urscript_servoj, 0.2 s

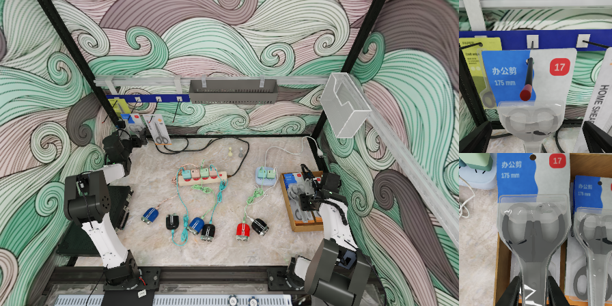R joints -24 72 45 -38 -13 -27, 274 -383 100, 46 4 -88, 11 -99 1, 29. L joints 13 115 72 42 14 2, 584 401 228, 100 -1 -3, -1 -100 -2, 95. Camera -108 -69 883, 64 1 -77, 0 -100 -1
servoj([-0.4151, 1.2522, 0.7812, -0.6671, -0.2200, -0.4665]) # right
rq_move(179) # right
servoj([0.2249, 2.0113, 1.2522, 0.7311, 0.2423, 0.0278]) # left
rq_move(3) # left

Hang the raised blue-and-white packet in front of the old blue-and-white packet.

servoj([-0.3619, 1.1708, 0.8697, -0.7523, -0.1934, -0.5177]) # right
rq_move(194) # right
servoj([0.2470, 1.8345, 1.0575, 0.7968, 0.2643, 0.0024]) # left
rq_move(0) # left
